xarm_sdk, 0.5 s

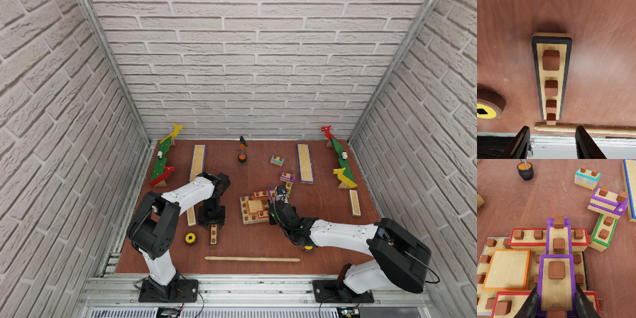R 295 -95 88, 79 11 -61, 13 -99 -1, 31. L 214 162 64, -24 0 -97, 4 -100 -1, 44. Camera -118 65 903, 63 0 -78, 0 -100 0
right.set_servo_cartesian([294.8, -95.1, 88.0, -178.8, -52.5, 6.6])
right.set_gripper_position(284)
left.set_servo_cartesian([214.3, 161.7, 63.8, -179.6, 14.1, 2.4])
left.set_gripper_position(398)

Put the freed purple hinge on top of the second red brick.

right.set_servo_cartesian([292.9, -97.4, 83.2, -179.6, -52.2, 7.2])
right.set_gripper_position(0)
left.set_servo_cartesian([214.2, 161.7, 63.8, -179.7, 14.2, 2.4])
left.set_gripper_position(404)
